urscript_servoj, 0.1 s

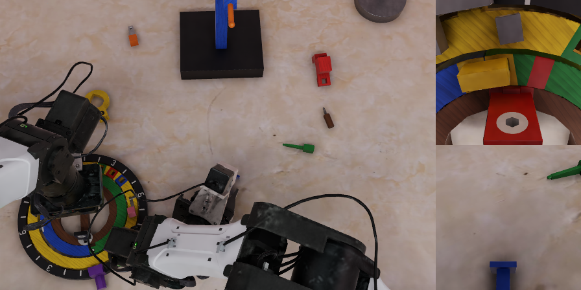R joints 72 137 84 -57 61 110, 254 -16 13, 77 -44 -46, -49 -87 2, 24. L joints -22 89 48 -47 0 -30, 227 217 36, 2 -1 -100, 15 -99 1, 27. Camera -6 -1 845, 39 0 -92, 0 -100 0
servoj([1.2508, 2.3839, 1.4742, -0.9884, 1.0587, 1.9215]) # right
rq_move(190) # right
servoj([-0.3753, 1.5616, 0.8339, -0.8278, 0.0035, -0.5177]) # left
rq_move(183) # left

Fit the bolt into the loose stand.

servoj([1.2499, 2.3839, 1.4749, -0.9871, 1.0582, 1.9215]) # right
servoj([-0.3748, 1.6032, 0.8210, -0.7884, 0.0073, -0.5184]) # left
rq_move(184) # left
